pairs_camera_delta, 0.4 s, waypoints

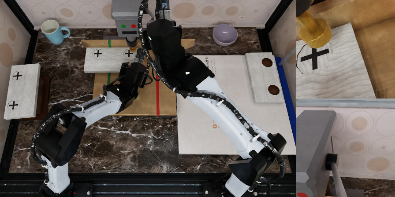R 31 -226 670, -8 -79 61, 100 -9 2, 32. L -54 -130 947, 5 -60 80, 95 27 14, 60. Camera 942, -1 -39 -92

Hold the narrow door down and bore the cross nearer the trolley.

R: grip=-32 | L: position x=-19 y=+1 z=-42 rotation rx=-1.4 ry=+11.0 rz=-2.9 grip=-1
